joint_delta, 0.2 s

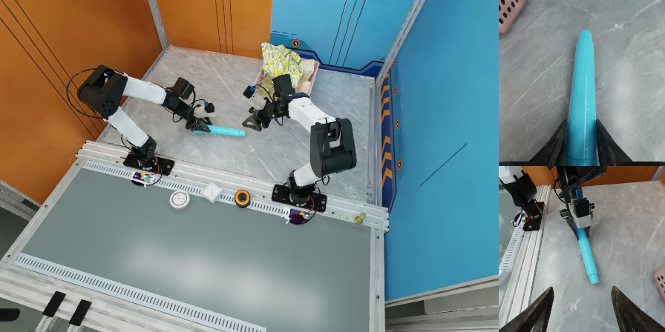R joints 30 69 46 -29 -41 -39, 202 -58 158, 7 80 -59, 100 -9 -2, 71. L joints -20 78 30 -16 35 52, 217 123 36, 14 -66 -74, -98 -17 -3, 35. Camera -461 -240 888, 52 14 -84, 26 -97 0

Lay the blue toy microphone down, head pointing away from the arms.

R500500500500500500499 L495499499494501493465
